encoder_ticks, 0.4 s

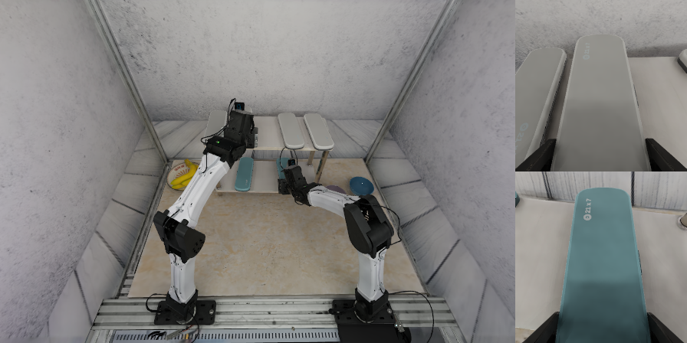R joints 29 116 80 -8 19 15, 498 -91 110, 75 5 -66, 8 -100 2, 75. L joints -28 113 131 -48 -25 -12, 506 119 395, 89 0 -45, -1 -100 -3, 75. Camera -126 64 900, 66 -1 -75, 0 -100 1
2376,3373,2957,1962,2260,2222,75,1730,3337,3536,1506,1767,1915,75

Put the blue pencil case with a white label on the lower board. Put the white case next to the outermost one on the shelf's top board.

2360,3424,3003,1961,2254,2229,33,1746,3406,3613,1478,1802,1906,34
